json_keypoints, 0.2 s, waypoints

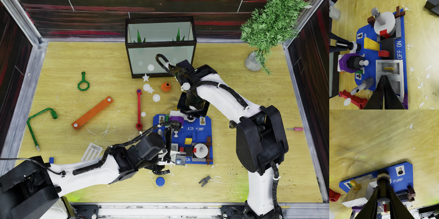R 348 -114 62, -2 -2 -100, -33 -94 3, 20. L 216 -20 48, 38 -53 -76, -88 5 -47, 0. Camera 4 -5 857, 42 -1 -91, 0 -100 1
{"right": {"points": [350.8, -111.0, 182.3, 354.8, -94.9, 61.7, 341.6, -132.8, 62.9]}, "left": {"points": [170.8, 44.0, 138.9, 207.2, -19.1, 43.1, 224.8, -20.1, 52.5]}}

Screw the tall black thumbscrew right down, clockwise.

{"right": {"points": [348.7, -113.7, 182.3, 354.7, -99.9, 61.9, 337.7, -131.8, 62.8]}, "left": {"points": [163.9, 54.0, 124.1, 192.9, -2.2, 21.6, 211.1, -4.0, 29.7]}}
